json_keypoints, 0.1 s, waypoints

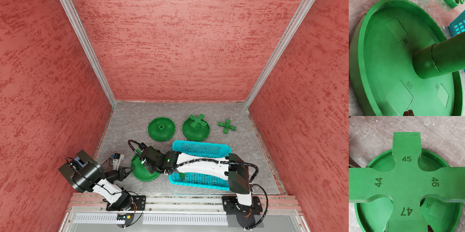R 183 188 140, 41 48 -77, 76 -65 0, 32. L 169 305 33, 48 -75 -45, -35 -64 69, 1. Camera -110 55 878, 63 0 -77, 0 -100 0
{"right": {"points": [133.6, 130.0, 233.0, 163.1, 204.5, 139.9, 202.7, 170.8, 140.0]}, "left": {"points": [111.5, 395.2, 87.2, 165.6, 298.3, 40.4, 173.0, 311.5, 26.2]}}

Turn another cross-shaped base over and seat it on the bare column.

{"right": {"points": [120.6, 116.6, 199.0, 170.6, 191.0, 118.6, 185.9, 178.2, 118.7]}, "left": {"points": [108.3, 394.3, 80.6, 156.5, 297.2, 28.0, 164.2, 311.1, 13.8]}}
